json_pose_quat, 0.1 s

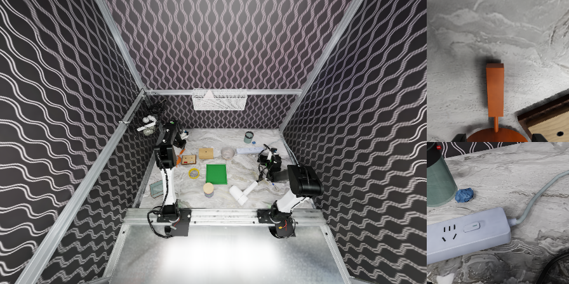R 397 -332 63, 91 -8 -41, -15 -98 -14, 93. L 471 332 69, 2 -1 -100, -45 -89 0, 48. Camera -126 58 887, 63 1 -78, 1 -100 -1
{"right": {"position": [0.397, -0.332, 0.063], "rotation": [0.019, -0.835, 0.103, -0.541], "gripper": 0.093}, "left": {"position": [0.471, 0.332, 0.069], "rotation": [0.004, 0.973, -0.231, 0.011], "gripper": 0.048}}

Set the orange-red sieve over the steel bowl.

{"left": {"position": [0.473, 0.332, 0.058]}}
